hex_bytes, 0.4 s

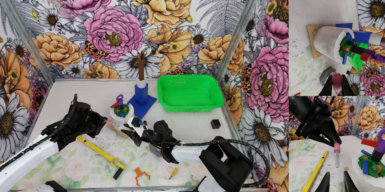R -85 695 401, -92 9 38, 38 -9 92, 24. L -181 685 435, 41 65 64, 35 -76 55, 15. Camera 876, 0 76 65, 100 0 0

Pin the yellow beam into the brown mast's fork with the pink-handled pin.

82E81194980B7FA7ECBC47F680E7FC7F0800802FFF
